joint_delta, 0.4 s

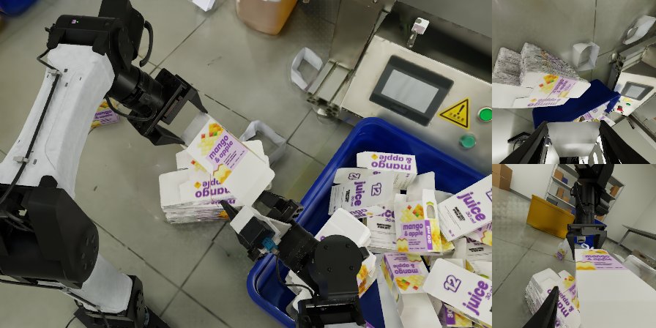R joints 43 94 41 56 -43 -24, 243 155 233, 9 100 4, 90 -9 43, 40. L joints 32 92 90 -81 32 -50, 304 306 217, 37 -39 -84, 90 -8 44, 63. Camera 59 -5 802, 37 28 -89, 61 -79 0

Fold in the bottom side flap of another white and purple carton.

R464492478536462522542 L500500500501500499498
